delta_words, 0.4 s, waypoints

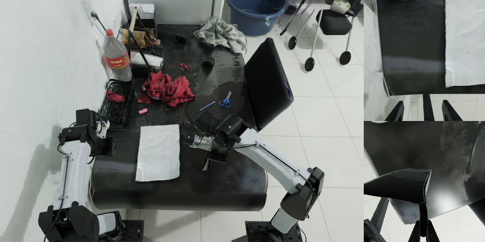R 122 755 342, 2 98 20, 26 -20 94, 9. L -304 780 361, 3 97 26, 100 -3 0, 49. Camera 976, -1 84 54, 100 1 0

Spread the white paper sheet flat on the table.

R right 6 up 3 tipaway 10 ccw 15 tipright 15 close 9 L left 2 up 12 away 4 tipaway 3 cw 1 tipleft 1 open 1
